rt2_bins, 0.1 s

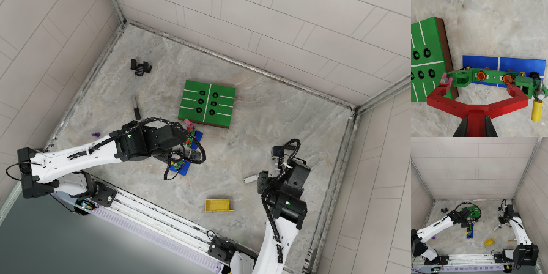R 294 -289 187, 40 14 -91, -34 94 -1, 30. L 267 28 204, 35 -25 -90, -93 -3 -36, 15. Camera 128 -128 1012, 24 10 -97, 40 -92 0

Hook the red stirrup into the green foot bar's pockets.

0 128 128 128 128 128 128 174 128 128 128 126 128 128 255
